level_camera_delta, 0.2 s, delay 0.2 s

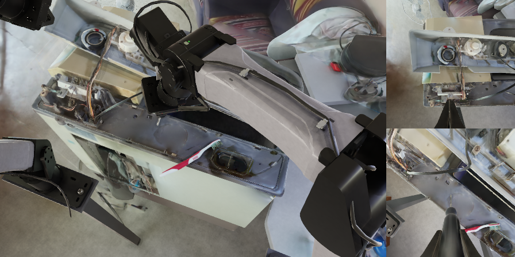R -56 538 329, -24 93 28, 94 16 29, 23. L -290 444 470, 19 85 49, 93 0 -36, 0. Camera 705, 0 89 45, 100 0 0

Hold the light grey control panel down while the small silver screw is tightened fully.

R486499514505502503490 L500501501500500500500
